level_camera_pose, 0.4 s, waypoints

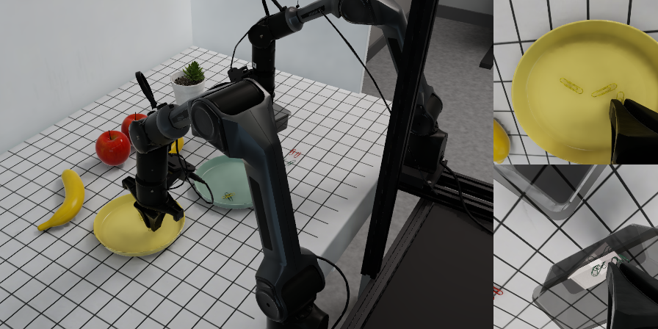R 43 742 1247, -2 100 1, -20 -2 98, 7. L -181 749 818, -6 100 7, 80 9 -60, 7. Camera 776, 0 59 81, 100 -1 0
R511686562498600501480498598007 L455687455494600507580509440007

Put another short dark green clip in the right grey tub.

R510684562496600502481497598000 L455689454495600506581507441000
